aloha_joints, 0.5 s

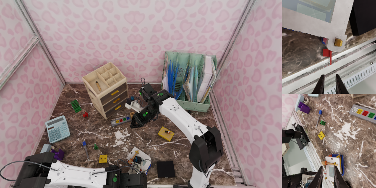R joints 34 103 96 -68 -36 -7, 267 -9 215, -15 61 -78, 67 -52 -53, 22. L joints -87 90 51 -29 -7 -69, 33 -30 64, 13 -35 -93, -32 -90 30, 21. Camera -103 -57 912, 63 2 -77, 1 -100 -1
[-1.525, 1.572, 0.887, -0.510, -0.123, -1.206, 0.22, 0.598, 1.797, 1.668, -1.180, -0.627, -0.126, 0.23]

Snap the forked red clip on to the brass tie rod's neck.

[-1.512, 1.632, 0.870, -0.427, -0.117, -1.188, 0.23, 0.598, 1.797, 1.668, -1.180, -0.627, -0.126, 0.23]
